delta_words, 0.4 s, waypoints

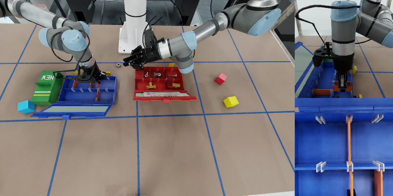R -266 659 406, 0 100 0, -100 0 -1, 3. L -79 487 418, -91 42 -4, -4 0 100, 24. Camera 704, 4 91 42, 100 -5 0

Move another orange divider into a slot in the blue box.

R down 15 near 1 tipaway 0 close 3 L right 0 close 1
